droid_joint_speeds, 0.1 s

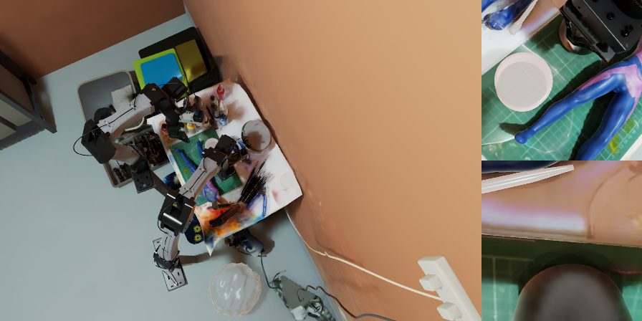R joints 40 122 94 -55 3 30, 339 63 48, 14 4 -99, 18 -98 -1, 62. L joints 24 77 66 -70 36 55, 263 218 183, 34 -49 -80, -60 -77 22, 91. Camera 272 -289 1450, 10 25 -96, 93 -36 0

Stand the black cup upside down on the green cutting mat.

[0.01, -0.05, -0.10, 0.09, 0.01, 0.01, 0.39, -0.03, 0.03, 0.03, 0.00, -0.03, -0.04, 0.00]
